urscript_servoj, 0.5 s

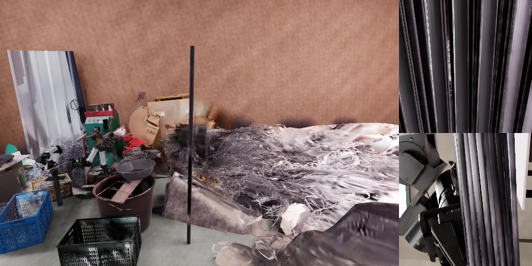R joints 133 90 39 63 55 81, -162 71 651, 22 97 11, 1 11 -99, 94. L joints 175 52 44 -45 -68 46, -203 169 636, -30 -91 -30, 20 24 -95, 33. Camera -2707 -1062 1608, 95 -19 -24, -19 -98 0
servoj([2.3155, 1.5788, 0.6746, 1.0922, 0.9576, 1.4221]) # right
rq_move(1) # right
servoj([3.0603, 0.9036, 0.7691, -0.7872, -1.1837, 0.8035]) # left
rq_move(166) # left

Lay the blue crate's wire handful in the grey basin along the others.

servoj([2.3682, 1.6988, 0.7530, 1.2615, 1.0804, 1.2819]) # right
rq_move(0) # right
servoj([3.0658, 0.8599, 0.7865, -0.7043, -1.3263, 0.8196]) # left
rq_move(255) # left
